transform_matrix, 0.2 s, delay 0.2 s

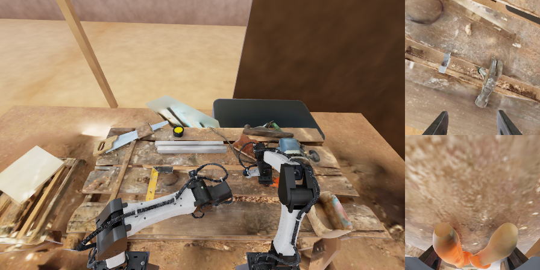R 371 -372 14, -7 -38 -92, 98 -19 0, 66. L 227 0 140, 45 8 -89, 35 -93 10, 51. Camera -42 4 869, 65 -2 -76, 0 -100 3
right matrix: 0.176 0.982 -0.072 0.371 0.905 -0.191 -0.380 -0.372 -0.387 0.002 -0.922 0.014; gripper: 0.066
left matrix: 0.824 0.349 0.446 0.227 0.354 -0.932 0.076 0.000 0.442 0.095 -0.892 0.140; gripper: 0.051

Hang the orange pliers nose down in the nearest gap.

right matrix: 0.183 0.980 -0.079 0.367 0.913 -0.199 -0.355 -0.365 -0.364 -0.008 -0.931 0.051; gripper: 0.024
left matrix: 0.842 0.378 0.386 0.213 0.378 -0.922 0.078 0.008 0.385 0.080 -0.919 0.153; gripper: 0.052
